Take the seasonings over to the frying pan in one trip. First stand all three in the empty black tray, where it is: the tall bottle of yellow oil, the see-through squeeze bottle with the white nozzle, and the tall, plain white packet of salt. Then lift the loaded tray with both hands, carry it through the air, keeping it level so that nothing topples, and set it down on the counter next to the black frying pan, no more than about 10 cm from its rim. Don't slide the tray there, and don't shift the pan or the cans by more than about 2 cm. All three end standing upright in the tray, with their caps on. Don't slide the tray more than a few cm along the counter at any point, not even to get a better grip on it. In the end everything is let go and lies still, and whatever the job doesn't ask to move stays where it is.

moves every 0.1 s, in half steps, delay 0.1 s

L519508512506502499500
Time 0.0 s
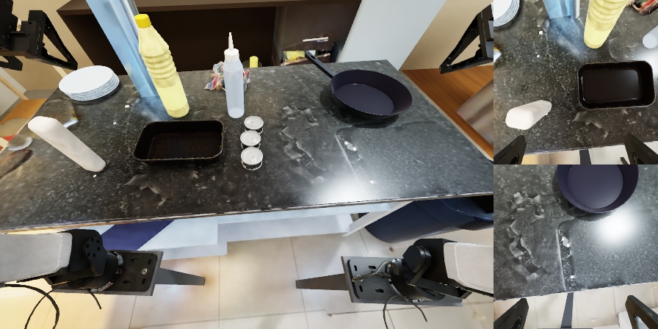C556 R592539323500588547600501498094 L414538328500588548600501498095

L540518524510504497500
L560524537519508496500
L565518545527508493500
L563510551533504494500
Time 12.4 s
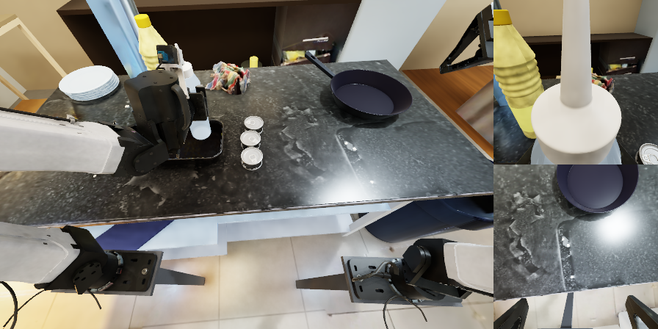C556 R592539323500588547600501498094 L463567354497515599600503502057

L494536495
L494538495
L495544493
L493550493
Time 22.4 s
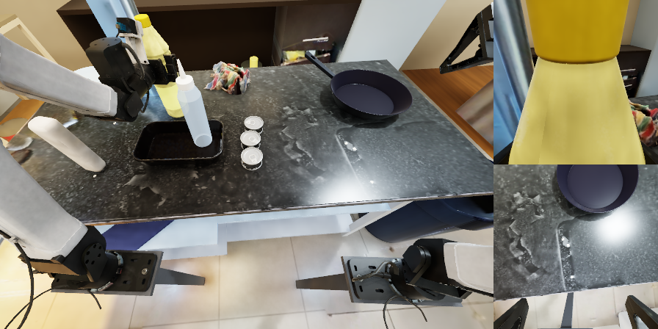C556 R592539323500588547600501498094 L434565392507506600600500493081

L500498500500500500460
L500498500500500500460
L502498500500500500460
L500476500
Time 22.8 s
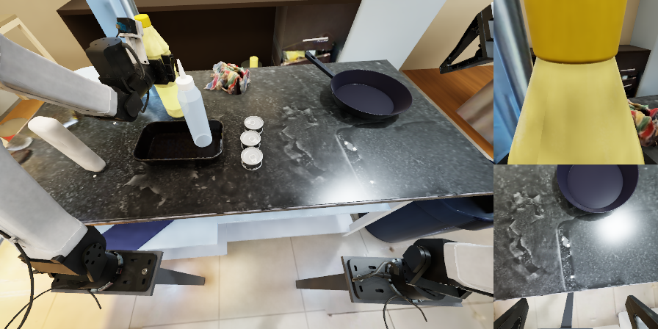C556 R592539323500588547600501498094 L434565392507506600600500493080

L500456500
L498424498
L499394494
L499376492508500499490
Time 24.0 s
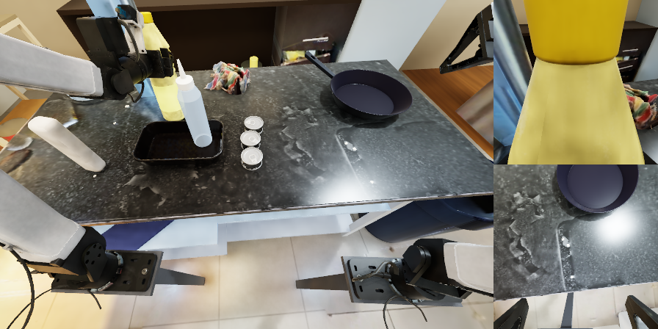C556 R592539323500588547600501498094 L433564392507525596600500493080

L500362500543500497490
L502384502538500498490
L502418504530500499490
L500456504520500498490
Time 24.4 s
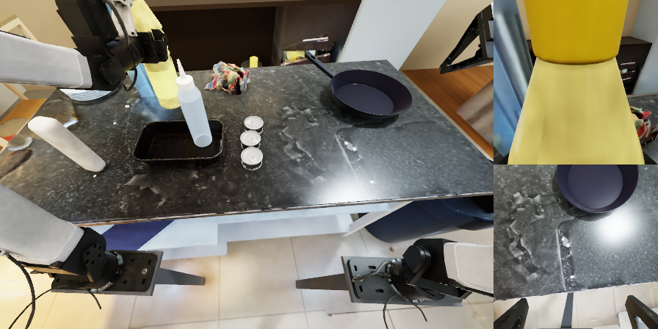C556 R592539323500588547600501498094 L434549392507512599600500493080

L500484504512500499490
L500496504506500499490
hold
L500506502
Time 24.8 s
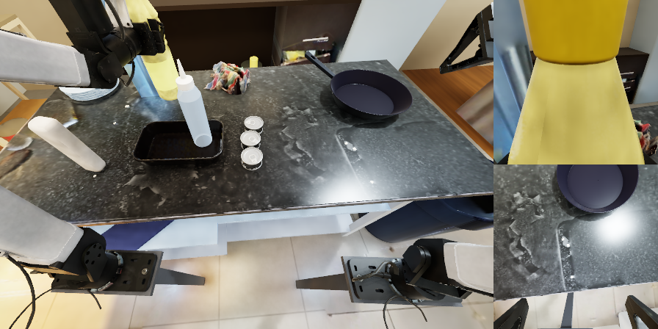C556 R592539323500588547600501498094 L434545392507507600600500493080

L500512502
L500516502
L500520502
L500520502
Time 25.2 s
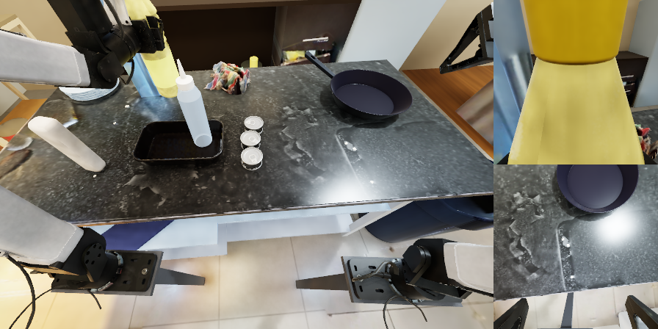C556 R592539323500588547600501498094 L434544392507505600600500493080

L500520502
L500520502
L500518500
L500514500
L500510500
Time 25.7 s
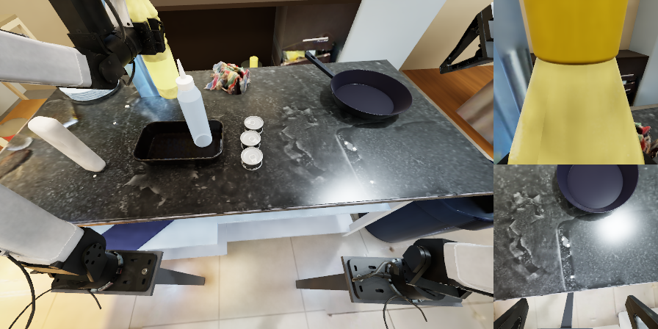C556 R592539323500588547600501498094 L434546392507506600600500493080

L500506500
hold
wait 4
L502500478
L507500456
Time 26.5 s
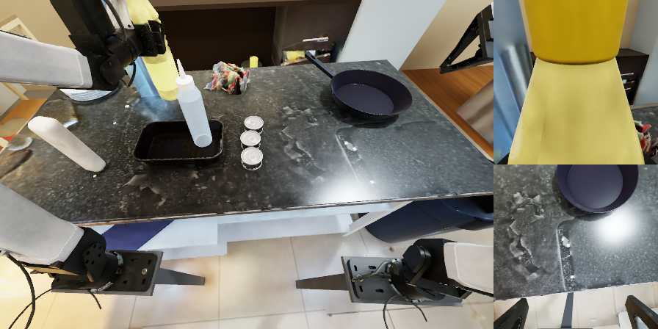C556 R592539323500588547600501498094 L434547392507507600600500493080

L508496428
L510470409506496501490
L512442409512496499490
L510430409516494500490
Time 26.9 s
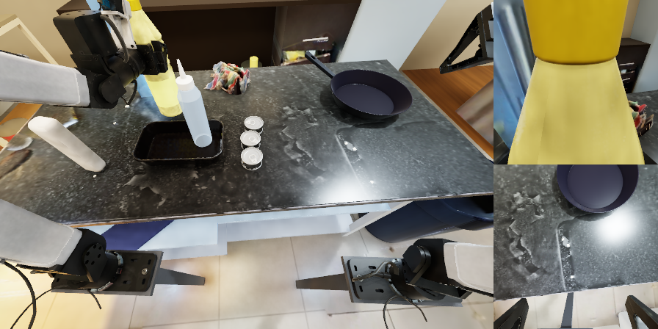C556 R592539323500588547600501498094 L435553380507513599600501493080

L506442408514490500490
L502464406508488499490
L499480434504488500490
L497490435500488500490
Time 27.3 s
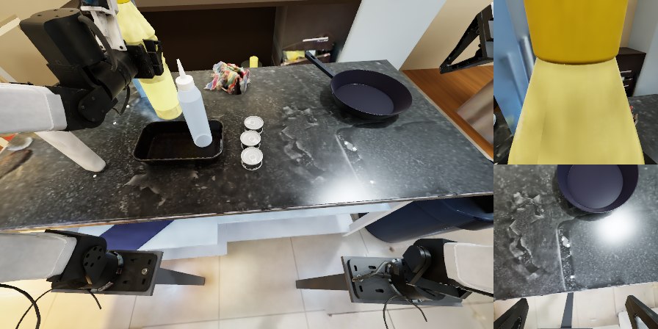C556 R592539323500588547600501498094 L438547367505506600600501495080

L496496429498486500490
L500504409498486500490
L497502431498488500490
L492520443498488500490
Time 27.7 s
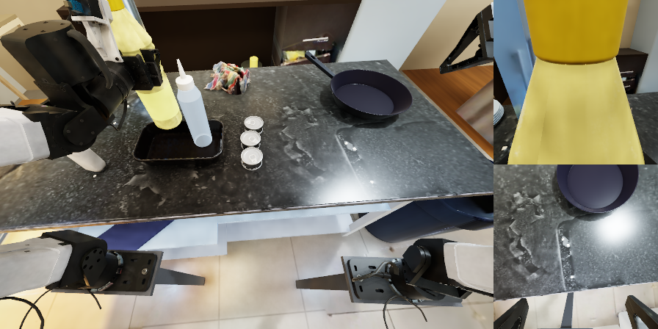C556 R592539323500588547600501498094 L440547355502505600600501497080

L487544452498488502490
L487558450496488502490
L490556465498490502490
L494532483504494500490
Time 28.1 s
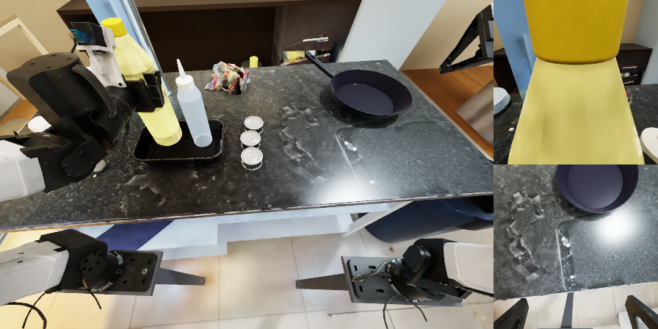C556 R592539323500588547600501498094 L440558347499511599600503501080

L490506495510494497490
L492500501512494497490
L496504502510496497490
L496510502506496499490
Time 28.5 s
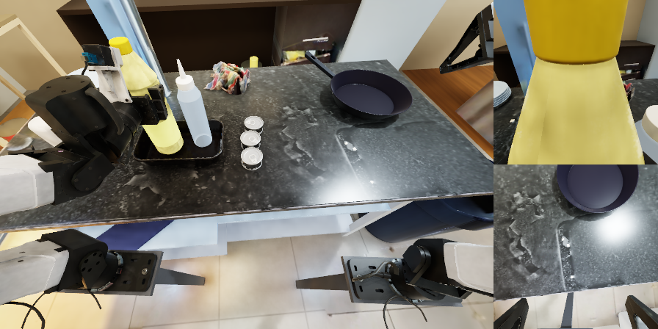C556 R592539323500588547600501498094 L439561347498508600600502502080

L496506500
L496504500
L496504500
L498510500
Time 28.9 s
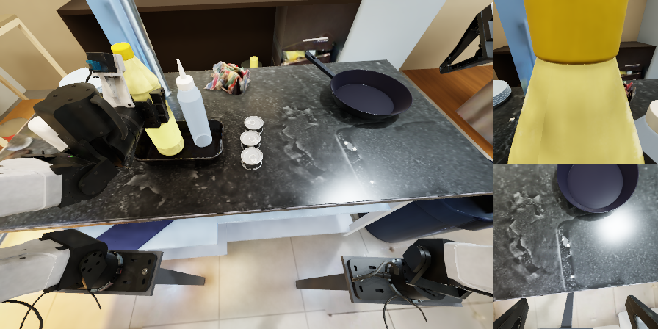C556 R592539323500588547600501498094 L439563347498508600600502502080

L498516500
L498512500
L498506500
L498508500
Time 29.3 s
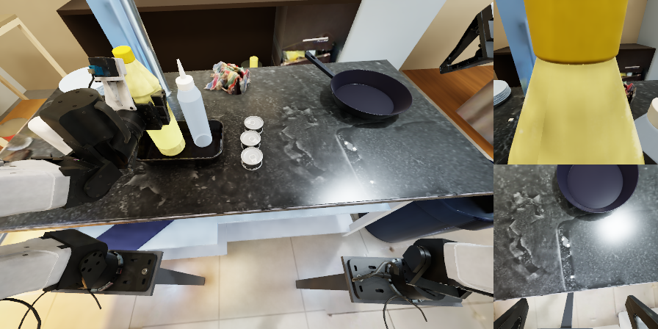C556 R592539323500588547600501498094 L439564347497506600600501503080

L498508500
L498508500
L498508500
L498508500
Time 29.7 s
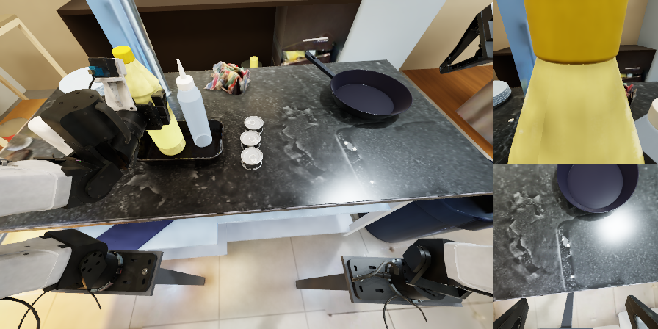C556 R592539323500588547600501498094 L439564347497505600600501503080

L498508500
L498508500
L498508500
L500508500
L498506500
L498506500
L500506498
L500506498498500500516
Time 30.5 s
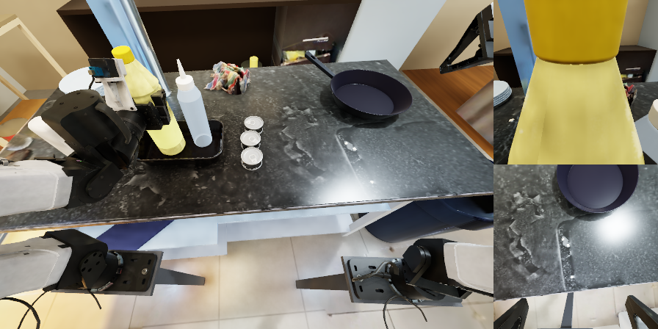C556 R592539323500588547600501498094 L439564347497505600600501503080

L498506498498500500516
L500506500498500500514
L500528500487500505500
L502544500481500506500
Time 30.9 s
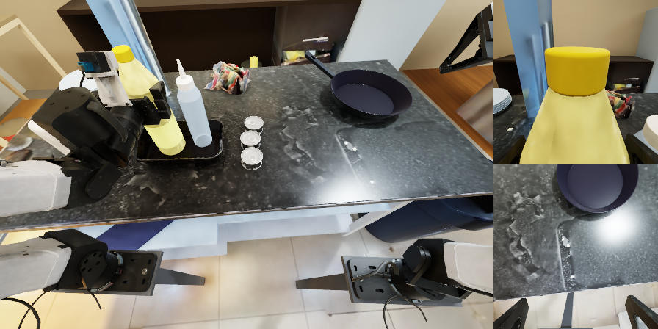C556 R592539323500588547600501498094 L438559347496497600600498504094

L502546500481502506500
L502540480479502508500
L505532458477504506500
L501520432473504505500
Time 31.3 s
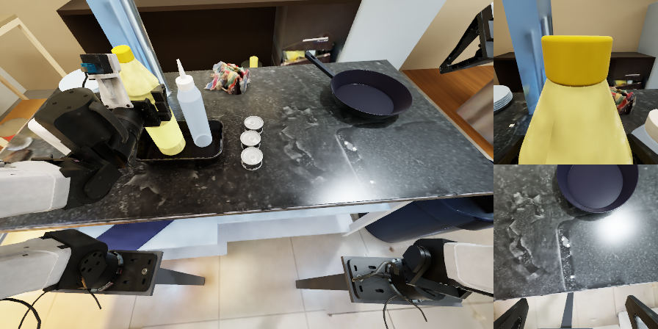C556 R592539323500588547600501498094 L439560345497501600600500503094

L495524415467504504500
L491544421461502508500
L472560429451502511500
L457558433446504512500
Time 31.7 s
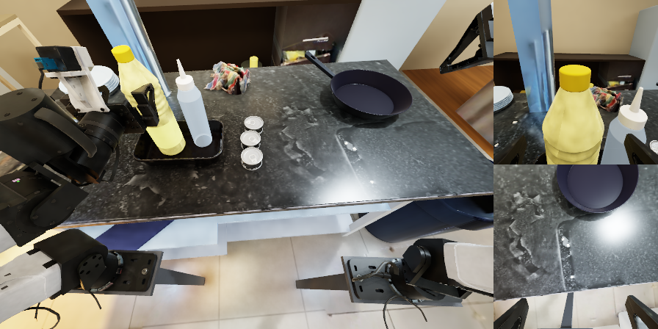C556 R592539323500588547600501498094 L438553333500502600600497500094

L447550434444506512500
L440542441445510510500
L441548449441516508500
L445550454441522506500
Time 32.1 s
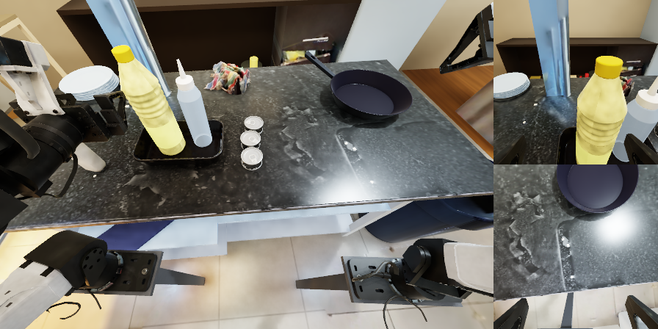C556 R592539323500588547600501498094 L425551324494517598600501506094

L457542455443530502500
L470536461446536498500
L476530465450540495500
L477524467457542491500
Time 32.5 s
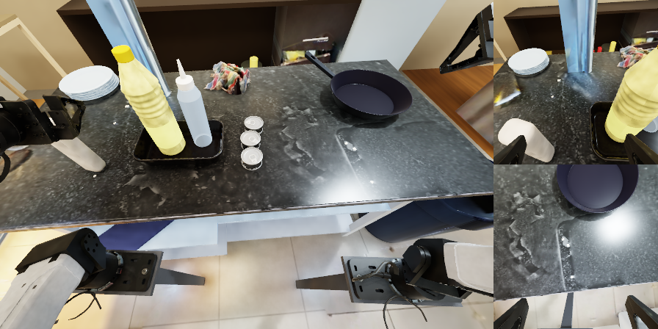C556 R592539323500588547600501498094 L407553319490544589600506508094

L475518467463540492500
L473512469467538492500
L499510476479532492500
L494510477481528492500
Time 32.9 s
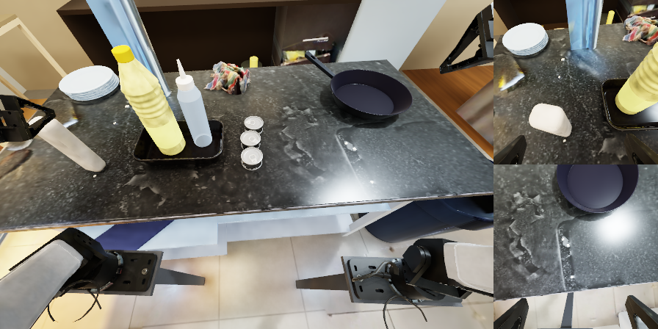C556 R592539323500588547600501498094 L394554316498560580600505498094

L490514477483524492500
L476504477485518492500
L480506482487516493500
L496512485489514489500
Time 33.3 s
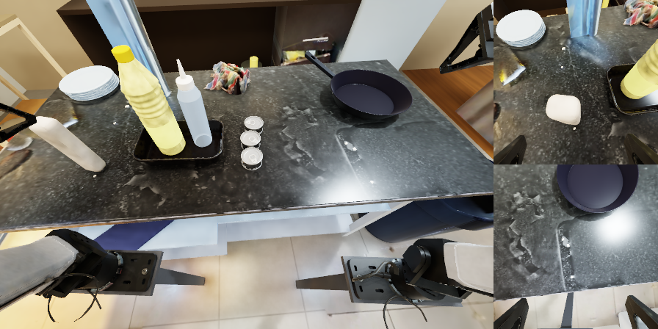C556 R592539323500588547600501498094 L388555314502566575600505492094

L505508489493512491500
L505506490495510491500
L503508492495508489500
L501508494495506489500
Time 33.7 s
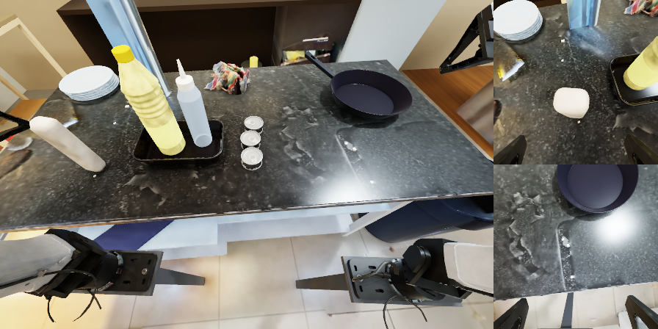C556 R592539323500588547600501498094 L385557313505570571599505488094

L503508494495506489500
L503506494497504490500
L501508494495504489500
L505508494497502490500
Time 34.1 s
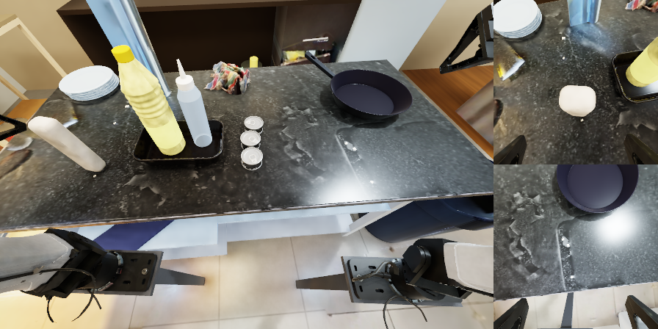C556 R592539323500588547600501498094 L382558313506571570599504486094

L509506493497502490500
L513502493497502490500
L513502493497502490500
L515502494497502488500
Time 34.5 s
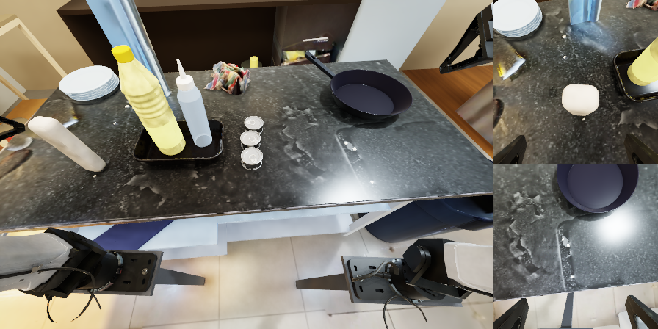C556 R592539323500588547600501498094 L381558313507571570599505486094

L515504494497502488500
L513504493499500490500
L510500497501500492500
L508498499
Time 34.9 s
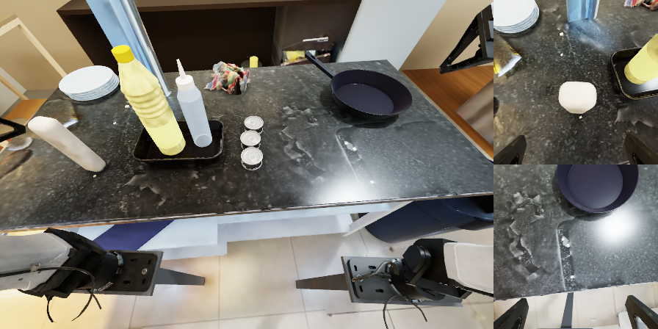C556 R592539323500588547600501498094 L382559312509572568599501486094

L508496501
L504496502
L502498502
hold
